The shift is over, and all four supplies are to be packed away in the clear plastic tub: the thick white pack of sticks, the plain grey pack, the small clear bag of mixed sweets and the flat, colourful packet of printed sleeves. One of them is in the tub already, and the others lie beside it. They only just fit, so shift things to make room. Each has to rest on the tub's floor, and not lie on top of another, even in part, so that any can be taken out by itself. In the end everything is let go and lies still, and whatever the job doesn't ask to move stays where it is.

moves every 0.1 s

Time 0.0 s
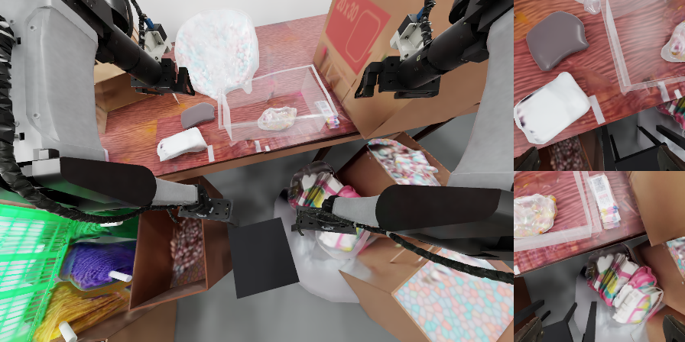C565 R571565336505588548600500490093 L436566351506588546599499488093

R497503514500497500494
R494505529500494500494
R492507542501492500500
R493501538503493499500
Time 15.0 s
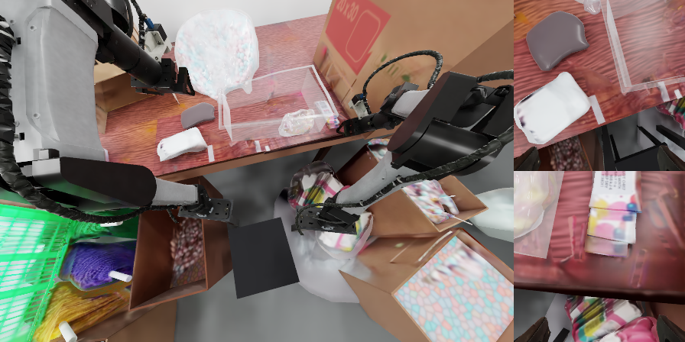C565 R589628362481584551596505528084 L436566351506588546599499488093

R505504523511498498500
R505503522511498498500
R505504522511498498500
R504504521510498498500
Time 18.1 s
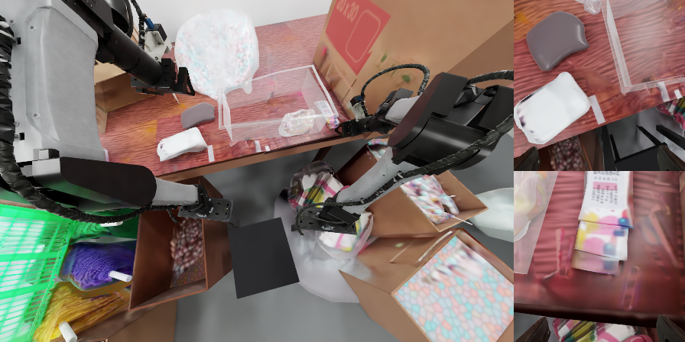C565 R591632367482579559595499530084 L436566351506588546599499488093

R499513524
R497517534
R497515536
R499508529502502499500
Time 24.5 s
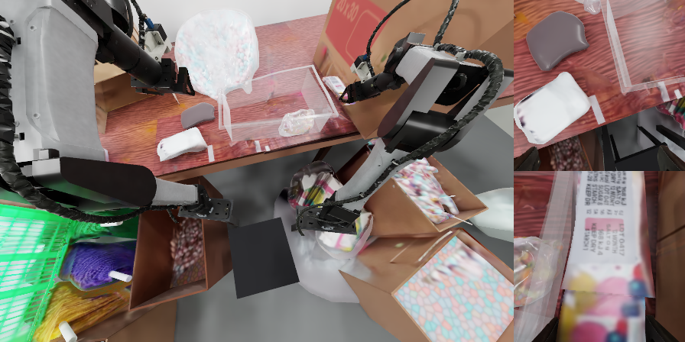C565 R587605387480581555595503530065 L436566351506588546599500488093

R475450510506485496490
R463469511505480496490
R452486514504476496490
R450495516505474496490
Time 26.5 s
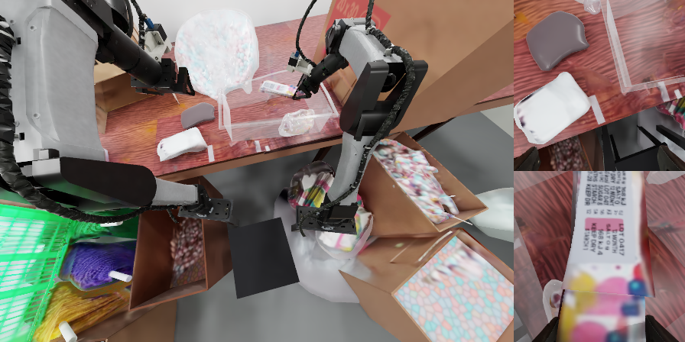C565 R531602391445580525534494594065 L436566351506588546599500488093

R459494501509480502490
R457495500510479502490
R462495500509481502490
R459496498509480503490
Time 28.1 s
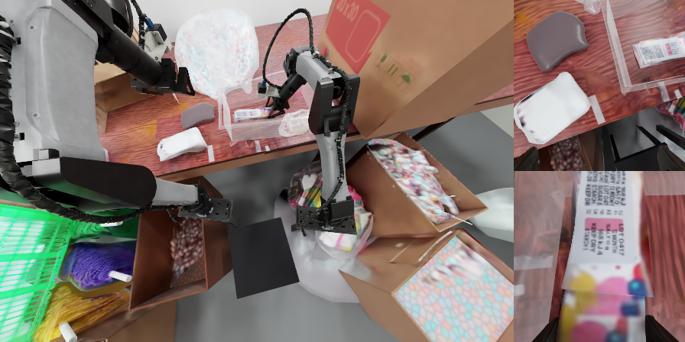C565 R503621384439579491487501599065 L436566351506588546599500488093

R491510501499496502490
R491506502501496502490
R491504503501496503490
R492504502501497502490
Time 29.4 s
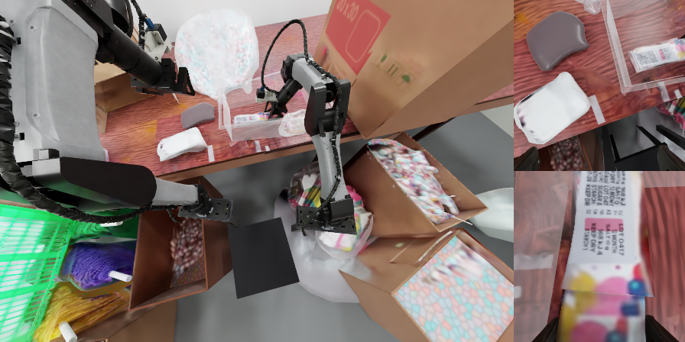C565 R502626383439578486484505599065 L436566351506588546599500488093

R495498503502499502490
R497499503
R499499503
R500500502
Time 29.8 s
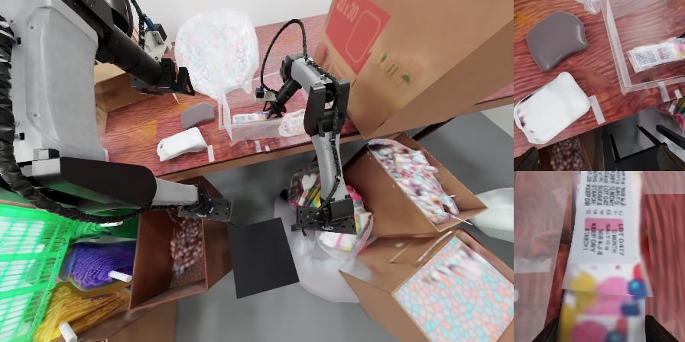C565 R500626383438577487483504598065 L436566351506588546599500488093

hold
hold
hold
R499511496497499500490
R497519492494498500490
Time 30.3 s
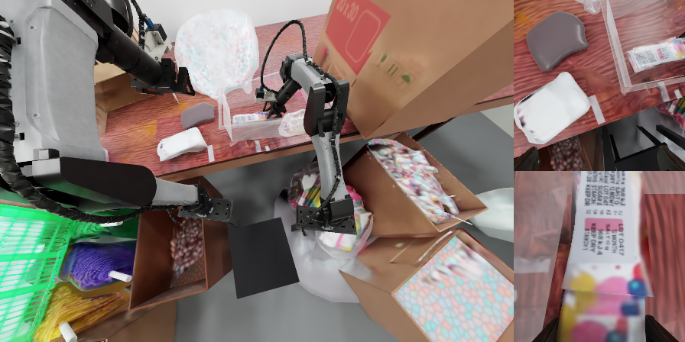C565 R500627383438577486483504598065 L436566351506588546599500488093

R497521491493497499490
R497521489492497499490
R497515489493497500490
R498511488493498500490
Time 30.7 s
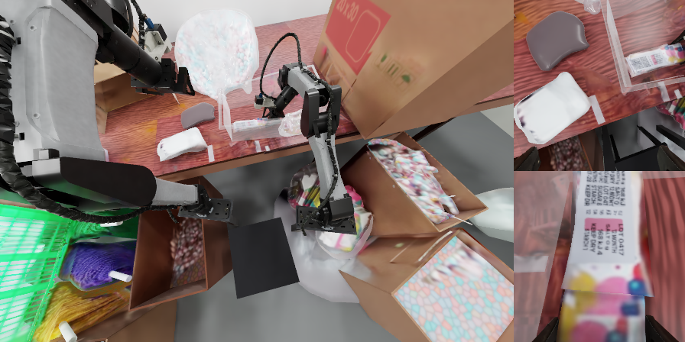C565 R499635382438576480480510598065 L436566351506588546599500488093

R498508489494498500490
R498507489495498500490
R498506490496499500490
R499506490496499499490
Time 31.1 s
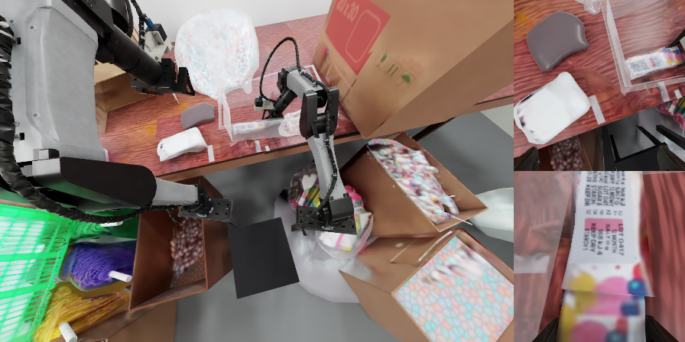C565 R499637380438575477479513597065 L436566351506588546599500488093

R500509490496499499490
R500508492
R501507493
R500504494
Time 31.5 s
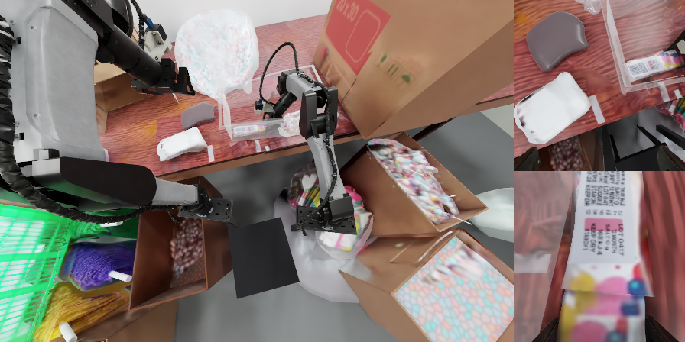C565 R499640379439575475479515597064 L436566351506588546599500488093

R500500496
R500500496
R500500495
R500500495
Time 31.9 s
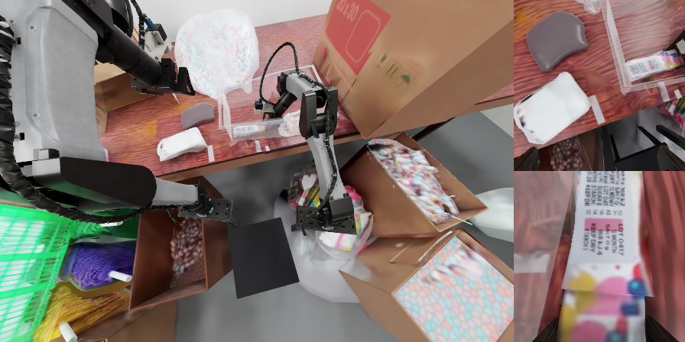C565 R499640379438575475479514597064 L436566351506588546599500488093

R500500495
R501500495
R502499496
R502499496
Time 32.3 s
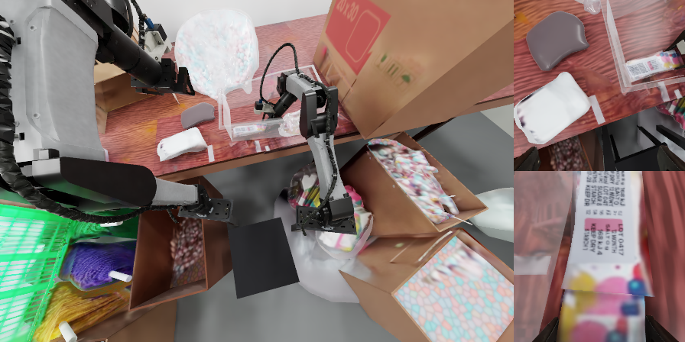C565 R498640379437574475479514597064 L436566351506588546599500488093

R502500496
R502500497
R502500497
R502500498
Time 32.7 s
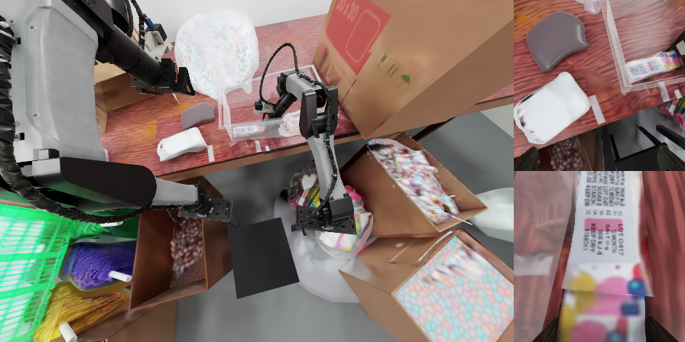C565 R498640378438574475478515597064 L436566351506588546599500488093

R502500499
R502500499
R502499500
R502499500
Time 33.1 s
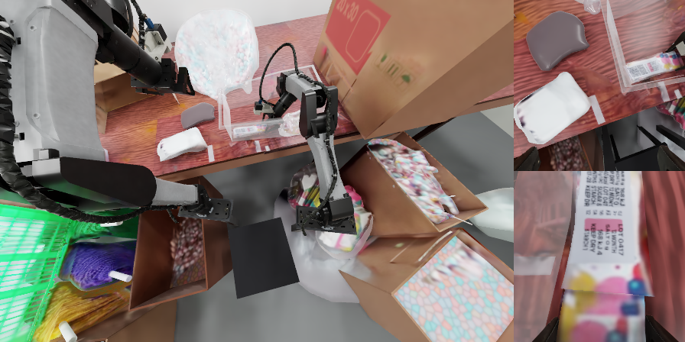C565 R498640378438574474478516596064 L436566351506588546599500488093

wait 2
R501500502
R501500502
R501500502
R501500502
R501500502
R500500502
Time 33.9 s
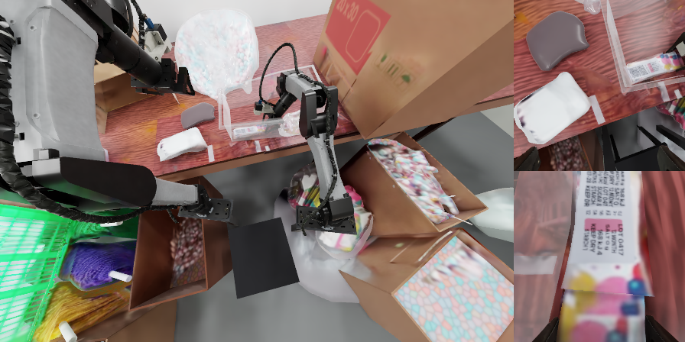C565 R499640377439575474478516596064 L436566351506588546599500488093

R500499502501501500514
R500499502501501500508
R500499502501501500507
R499500503
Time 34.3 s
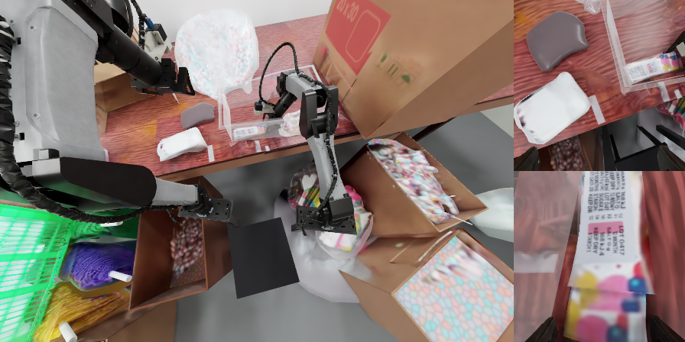C565 R499640377440575473478517596073 L436566351506588546599500488093

R499492503
R499485503
R501472509506502502500
R502459516510503502500
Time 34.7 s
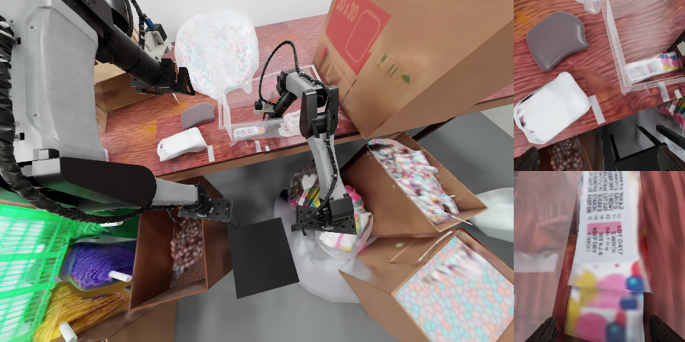C565 R499638378441576475479516597073 L436566351506588546599500488093

R504442518515504503500
R505429520519504504500
R509420516521503505500
R512420511520503505500
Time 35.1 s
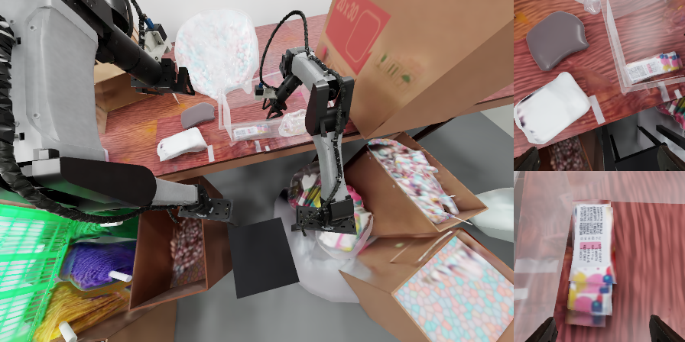C565 R501618382439579490482498598073 L436566351506588546599500488093

R519429505516504503500
R525436501513506501500
R535444496509511499500
R544448492506515498500
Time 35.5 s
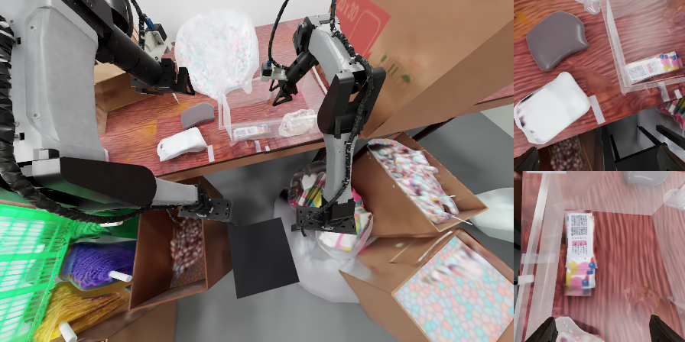C565 R509598383440579506489484598073 L436566351506588546599500488093

R550451487503519497500
R553453485503522496500
R553457479502523496500
R552460475501524496500
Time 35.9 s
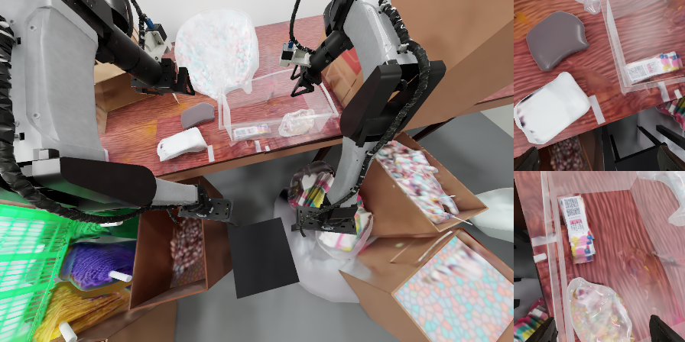C565 R527584376447582521510482598073 L436566351506588546599500488093

R545466476502522497500
R538472477502520497500
R532477479501518498500
R530479480502517498500
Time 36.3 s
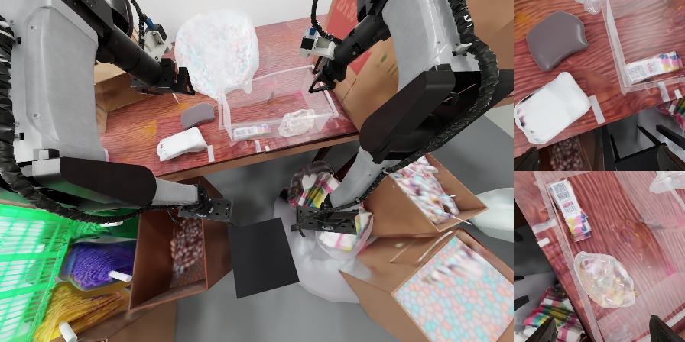C565 R540575367457584532530480593073 L436566351506588546599500488093

R531480478502518498500
R529482476502517498500
R528481474503517499500
R527482473503518499500
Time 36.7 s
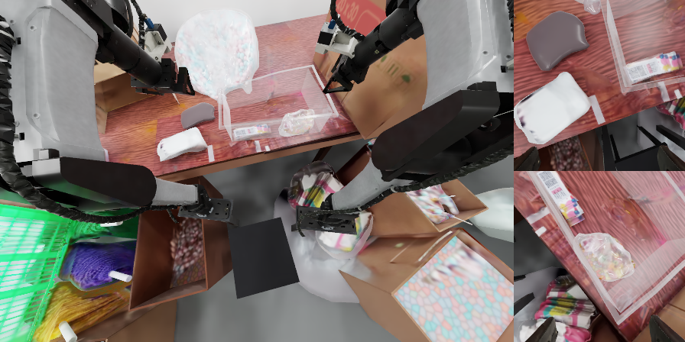C565 R549570358467585540546478586073 L436566351506588546599500488093

R525485475503517499500
R524486474504517499500
R522488475503516499500
R520490477503515499500
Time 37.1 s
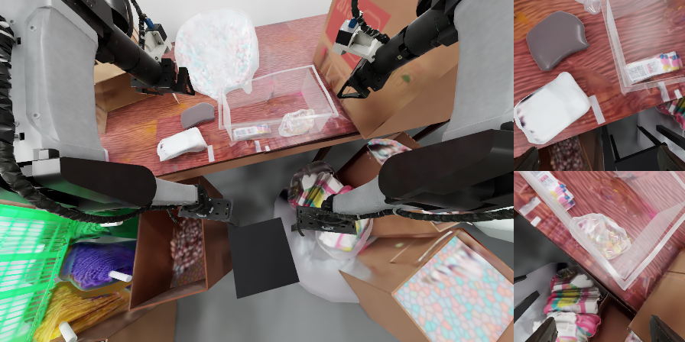C565 R557566348477585546560475576073 L436566351506588546599500488093

R513491487503511499500
R511495489503509500500
R510496491503509500500
R510496491503509500500
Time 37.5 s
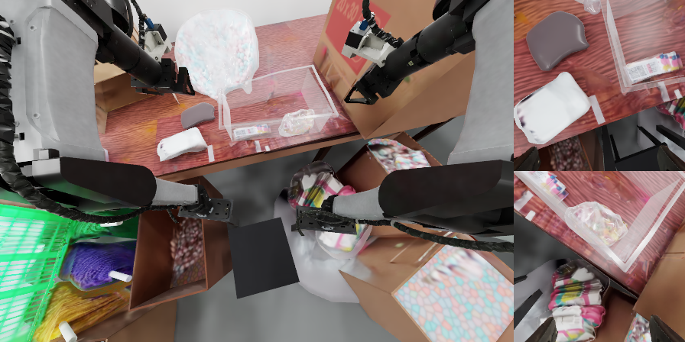C565 R560565342483586549567474570073 L436566351506588546599500488093

R508493494504507500500
R507493497504506500500
R507495498503505500500
R506496498503505500500
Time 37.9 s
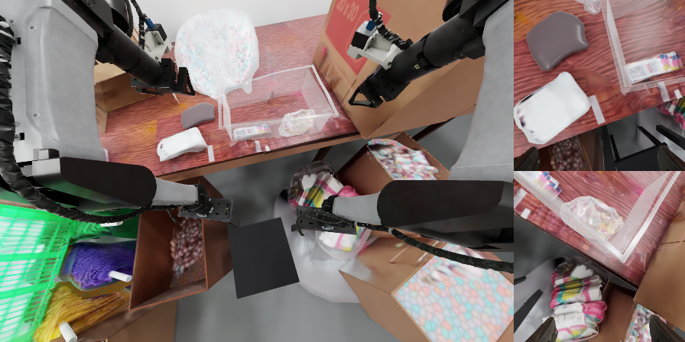C565 R562564339487585550571472565073 L436566351506588546599500488093

R506495497503504500500
R506495497504504500500
R504495500504503500500
R502496502503502500500
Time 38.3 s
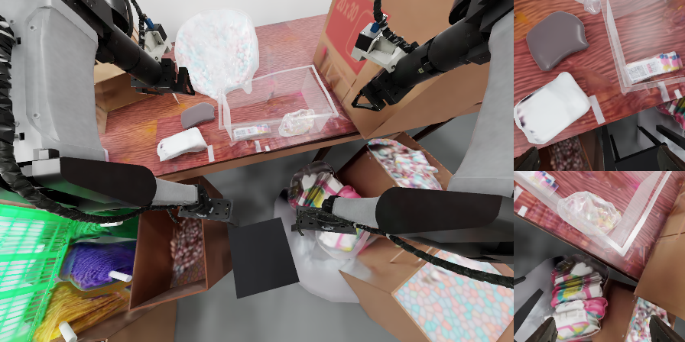C565 R563564336489585551573472562073 L436566351506588546599500488093

R502495505503501500500
R501496506503500501500
R501496507503500501500
R501496507503500501500
R501496506503500501500
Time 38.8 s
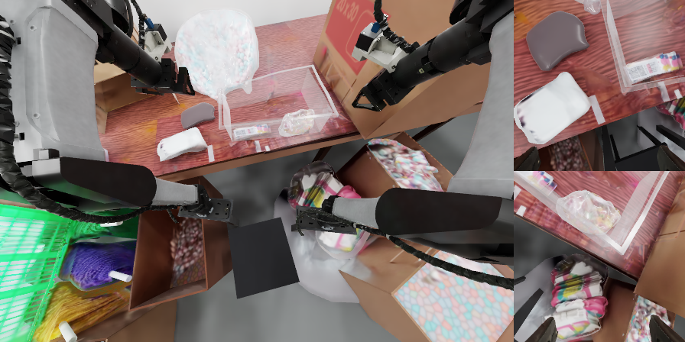C565 R563564336490585551574472561073 L436566351506588546599500488093

R500496506503499501500
R500496506503499501500
R499497505
R499498504
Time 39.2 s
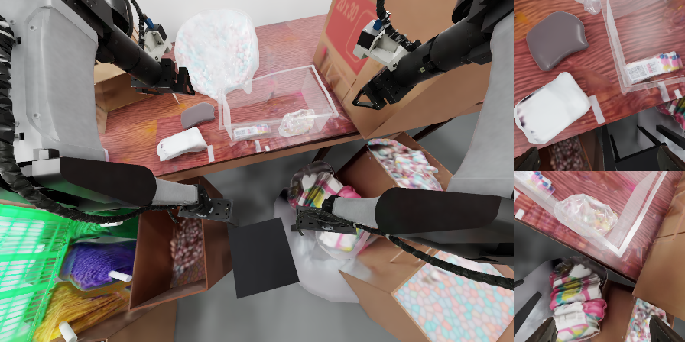C565 R564563337489584553574471561073 L436566351506588546599500488093

R500498502
hold
hold
hold
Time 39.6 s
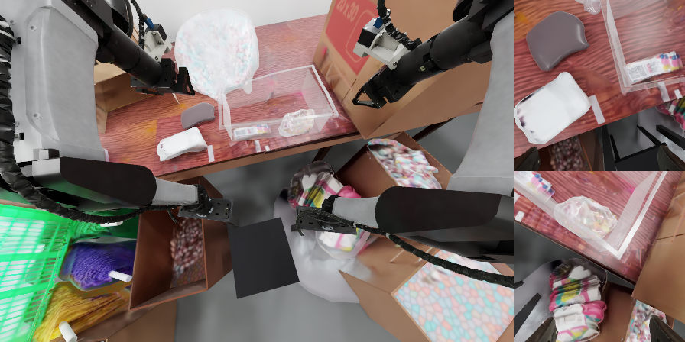C565 R563563338489584554574471561073 L436566351506588546599500488093

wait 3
L493503500500493496500
L486506501501486492500
L481509501501481488500
L480509501503479486500
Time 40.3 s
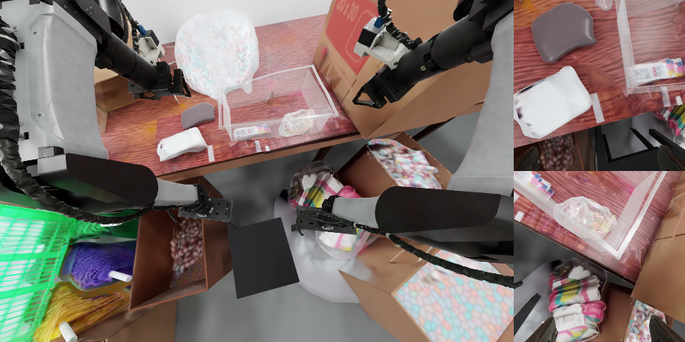C565 R564563338489583554574470561072 L431569350505589546600494501093

L482508501505479485500
L483508501505478485500
L483510502506478485500
L483512503506478484500
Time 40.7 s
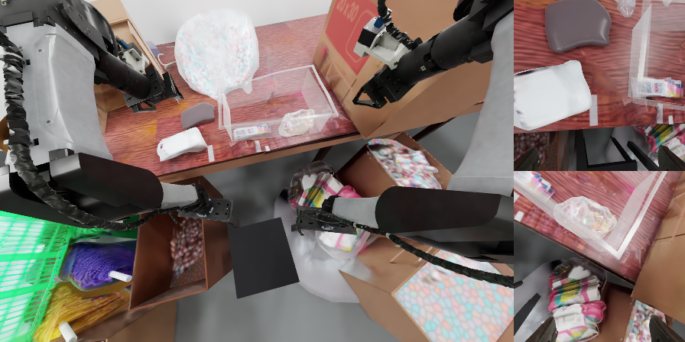C565 R564563338489583554574470561072 L424573349505587549595481524093

L482517502507478484500
L482518502507478485500
L482520500508479485500
L482520500509479485500
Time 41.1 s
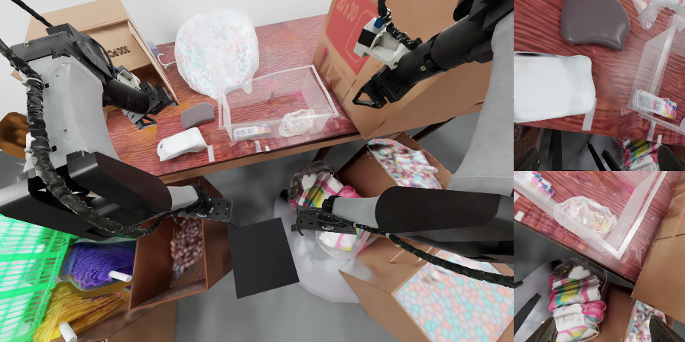C565 R564563338489584554574471561072 L417582347505585552583467546093

L482522499509479485500
L483522498509479486500
L484523497510479486500
L484523496510479486500
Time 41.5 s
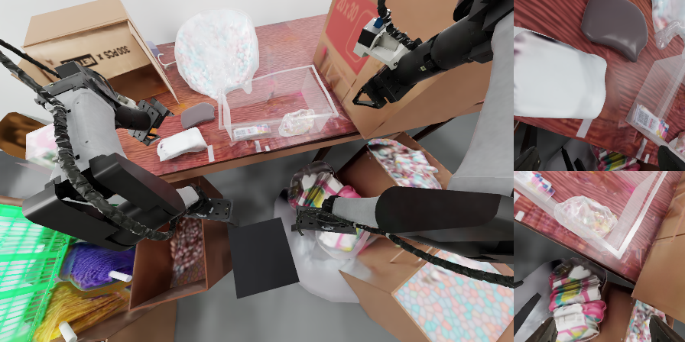C565 R563563337489584554574471561072 L412592343504582557564454562093

L484524495510479487500
L485523495511479487500
L486524493511479487500
L487524492511479487500
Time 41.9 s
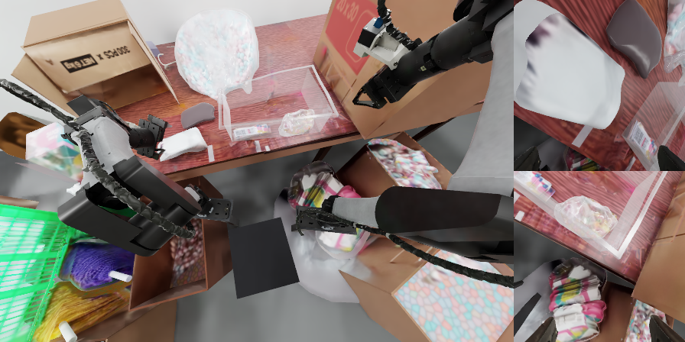C565 R563563337489584554574471561072 L407603338501579562540443572093

L488525491512480487500
L490526490512480487500
L492523491512481488500
L494518493511484490500
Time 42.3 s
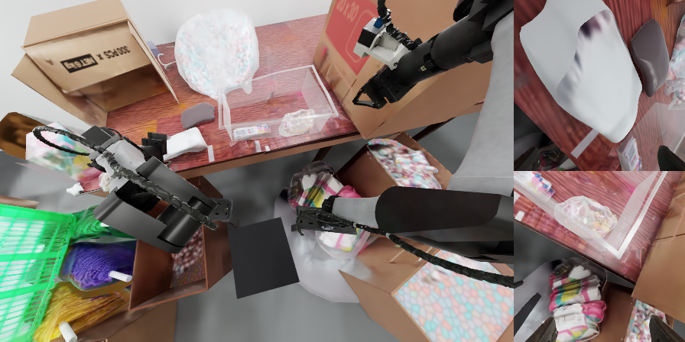C565 R563563337489584554574471561072 L405614332496574567515434574093

L495513496511487492500
L496506499508492495500
L498505500507494496500
L498504500507494497500
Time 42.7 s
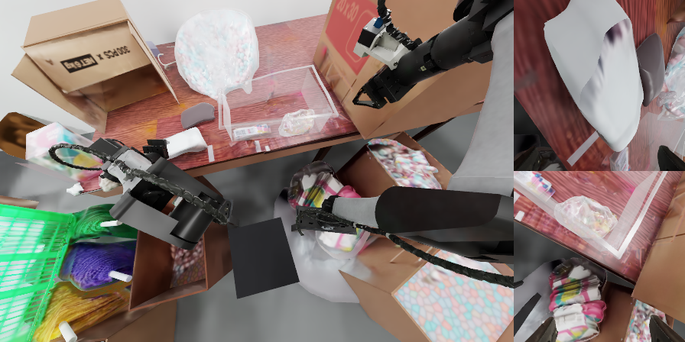C565 R563563337489584554574471561072 L404618331493571570504430571093

L499507498506494496500
L500507498505494496500
L499505498505495496500
L500505498505496497500
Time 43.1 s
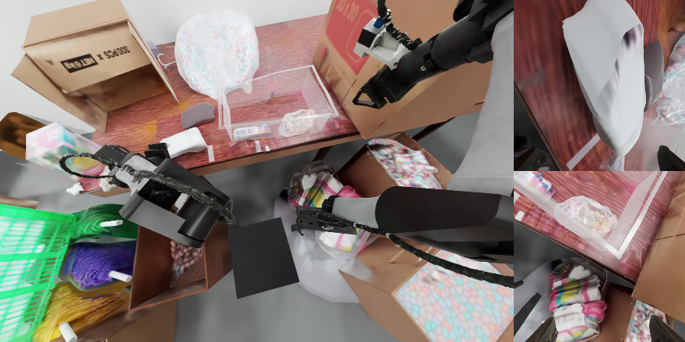C565 R563563337489584554574471561072 L404620329491569572496428569093

L500506498505496497500
L501505499505497497500
L501502500504498498500
L500499501503499499500
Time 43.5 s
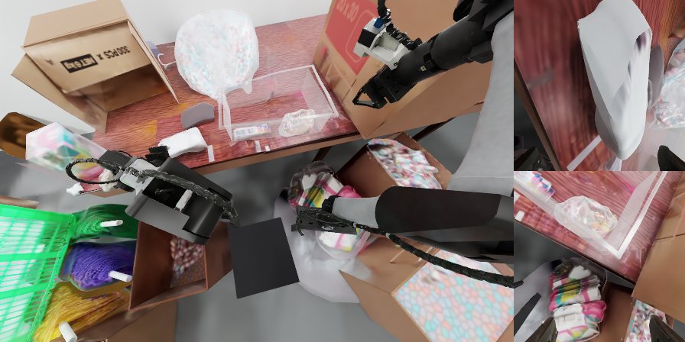C565 R563563337489584554574471561072 L404622328490568573492427567093

L500498502
L501499502
L501499502
L501499502
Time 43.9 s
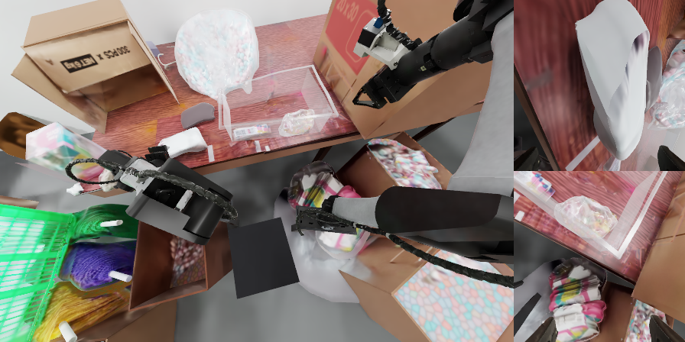C565 R563563337489584554574471561072 L403622328490567573492426567093

L502500501
hold
hold
hold
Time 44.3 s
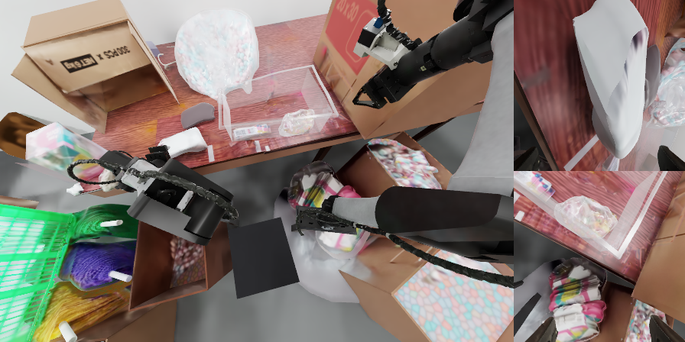C565 R563563337489584554574471561072 L404622329490566574492425566093

hold
hold
L499505508
L498509517
L496513523
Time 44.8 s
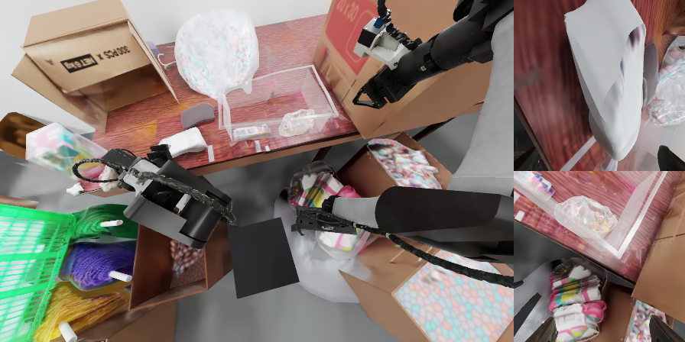C565 R563563337489584554574471561072 L405623331492565575493424565093

L492515525500499501500
L488513525500497502500
L486511526501496504500
L486506523501496505500
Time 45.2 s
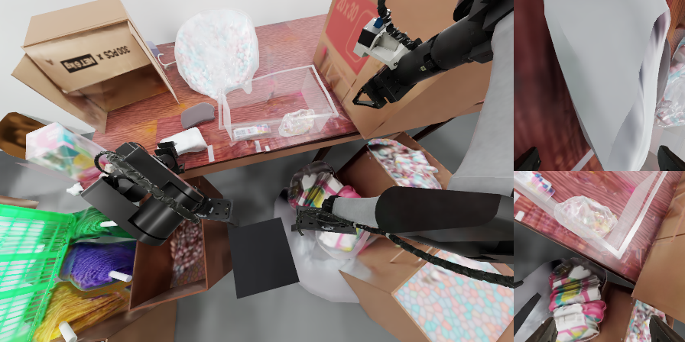C565 R563563337489584554574471561072 L405629339496567574491426566093

L486505519501496505500
L487504515501496505500
L489506513500497504500
L491505514500497504500
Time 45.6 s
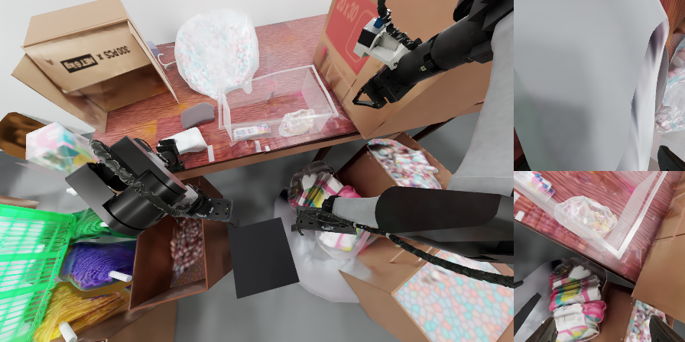C565 R563563337489584554574471561072 L403631343494566575491425565093

L492504514500498503500
L492501513500498503500
L491499511500497503500
L491497512500497503500
